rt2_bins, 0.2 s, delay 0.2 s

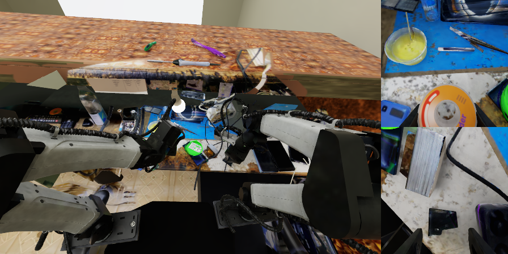R 197 -230 37, 14 16 -98, 73 -68 -1, 53. L 272 34 55, 71 -12 -70, -17 -99 -1, 54. Camera -83 1 553, 65 -12 -75, -12 -99 5

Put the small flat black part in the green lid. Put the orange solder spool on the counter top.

0 129 130 116 128 126 128 109 128 128 128 128 128 128 160
